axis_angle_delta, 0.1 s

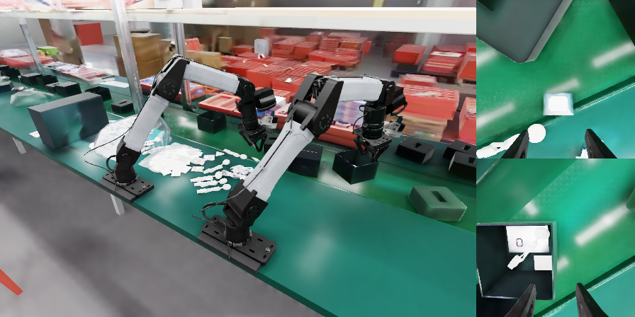R 469 -446 101, 23 -9 -97, -61 -79 -7, 42. L 389 -52 60, 18 -9 -98, -43 -90 0, 58. Camera -393 -500 545, 71 48 -52, 55 -83 -1

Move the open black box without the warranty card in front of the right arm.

right position: 0.1 0.0 0.1; rotation: -0.68 -0.72 -0.10 0.3; gripper: 4.3
left position: -0.1 0.1 -0.1; rotation: 0.62 0.78 -0.11 0.6; gripper: 5.9
